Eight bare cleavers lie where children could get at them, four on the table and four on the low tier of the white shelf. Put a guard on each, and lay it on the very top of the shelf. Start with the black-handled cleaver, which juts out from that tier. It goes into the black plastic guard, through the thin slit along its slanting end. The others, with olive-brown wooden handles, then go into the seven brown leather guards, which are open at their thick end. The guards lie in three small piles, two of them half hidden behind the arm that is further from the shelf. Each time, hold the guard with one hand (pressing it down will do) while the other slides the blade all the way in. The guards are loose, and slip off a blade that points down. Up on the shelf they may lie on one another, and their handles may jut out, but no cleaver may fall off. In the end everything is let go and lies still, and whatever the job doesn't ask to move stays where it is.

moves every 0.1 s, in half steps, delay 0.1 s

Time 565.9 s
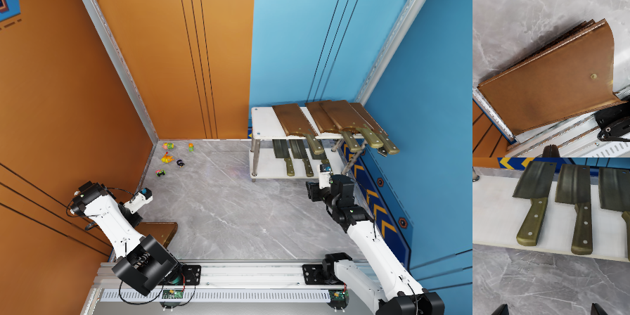C549 R574683373487553584599501514059 L399683322503599517584506446000

R481530611506526500500
R483510618506524503500
R481486632507522504500
R479480631506520503500
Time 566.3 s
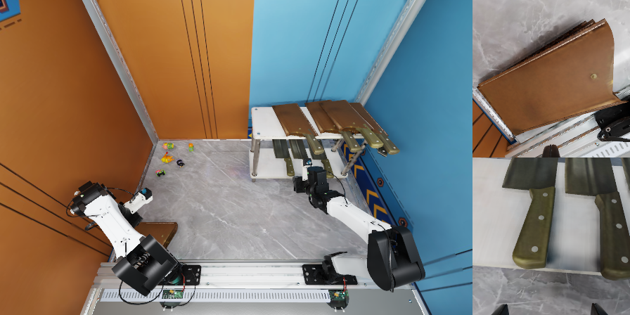C549 R567695390492559580600501509059 L399683322503599517584506446000

R480490618501518501500
R490496587497516500500
R499498562496514499500
R512496531497514497500
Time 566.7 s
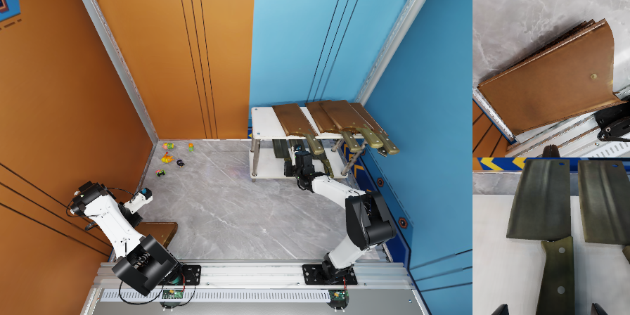C549 R561695408493559581600504506059 L399683322503599517584506446000

R517496511496512496500
R521498498494512495500
R520498496494510495500
R521498498496510493500
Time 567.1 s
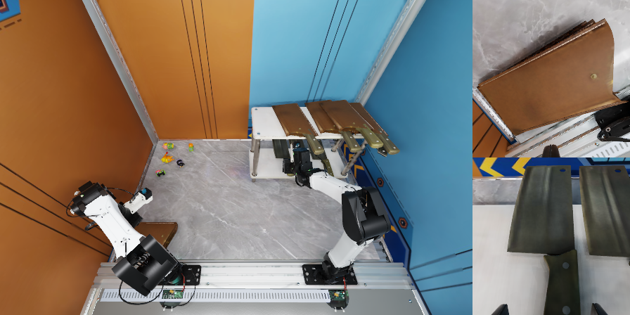C549 R561695409493559581600505505059 L399683322503599517584506446000

R520500496497510494500
R520500496497510494500
R520500496496510493500
R521500498496510493500
R521500498496510493500
R521500498497510494500
R521498498497510494500
R521498498497510494500
R521498498497510494500
R521498498497510494500
R521498498497510494500
R518498498497508494500
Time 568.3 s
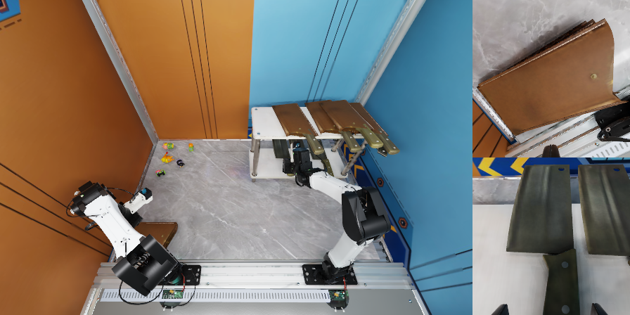C549 R561695409495559580600505503059 L399683322503599517584506446000

R515498498498506496500
R510498498
R507498498
R506498500
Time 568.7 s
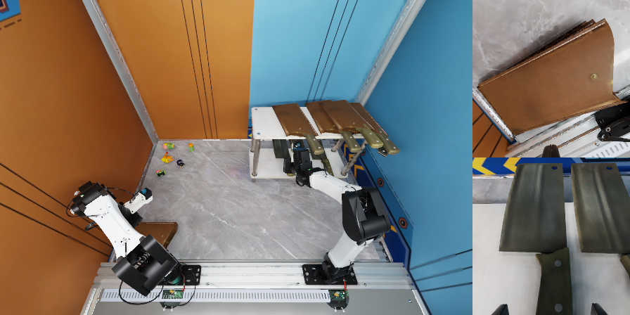C549 R562695409497560580600503502059 L399683322503599517584506446000

R504498498
R504498498
R504498498
R506498500
R505516510 L506512500494500492500
R505532521 L514524499491500483500
R504546525501500499500 L521548498483498474500
R502548527 L528566496478498465500
R504534523508500500500 L533576500474498460500
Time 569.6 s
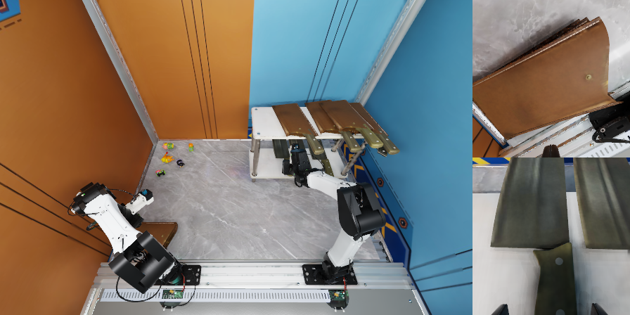C549 R562703411498562578600502501059 L401689321512599509584495446000

R505526515508500500500 L531578505474498460500
R506518508506500500500 L528580505476498461500
R509514503 L527582503475496463500
R510512498 L523572505479496470500
